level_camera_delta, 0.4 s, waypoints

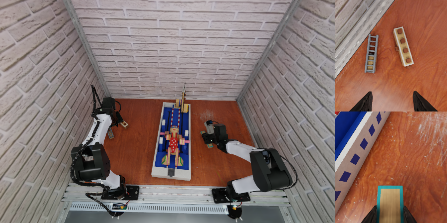R 265 832 463, -26 73 64, 96 9 28, 31. L -336 720 494, -23 88 42, 82 -6 57, 55. Camera 890, 1 78 63, 100 -1 0

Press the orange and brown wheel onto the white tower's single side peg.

R511524504506499493469 L435575505453513480501
